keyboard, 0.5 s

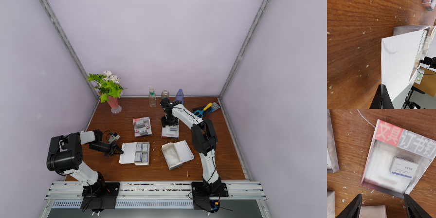R 37 790 501, -8 99 12, 97 5 23, 65. L -278 841 326, 77 64 -1, 64 -77 1, 1. Camera 889, 0 77 64, 100 0 0

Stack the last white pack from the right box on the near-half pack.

R> d18 f22 w18 e8 l1 L> x1
